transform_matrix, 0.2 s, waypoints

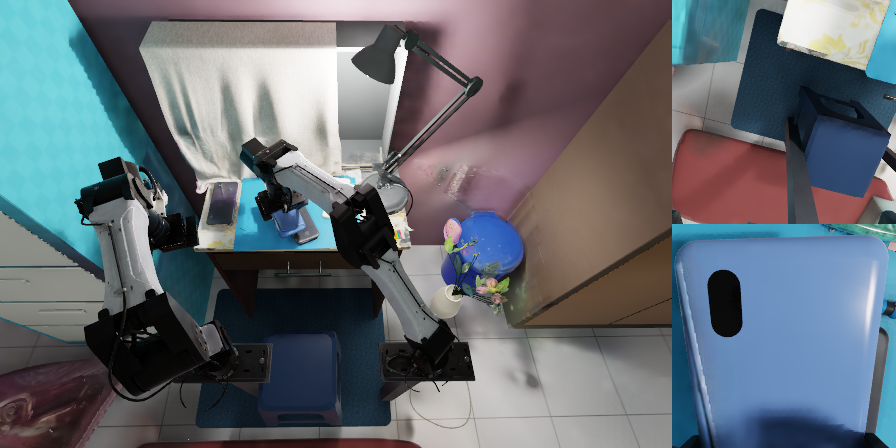R 370 112 69, 14 4 -99, 41 -91 3, 74. L 207 329 178, 18 5 -98, 26 -96 -1, 94. Camera -151 -13 856, 52 -1 -85, -1 -100 1
right matrix: 0.898 0.415 0.144 0.370 0.414 -0.909 0.036 0.112 0.146 0.028 -0.989 0.069; gripper: 0.074
left matrix: 0.949 0.262 0.176 0.207 0.257 -0.965 0.054 0.329 0.184 -0.006 -0.983 0.178; gripper: 0.094

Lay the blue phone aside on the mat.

right matrix: 0.817 0.560 0.134 0.354 0.556 -0.828 0.069 0.148 0.150 0.018 -0.989 0.075; gripper: 0.033
left matrix: 0.949 0.264 0.175 0.208 0.258 -0.965 0.054 0.329 0.183 -0.006 -0.983 0.178
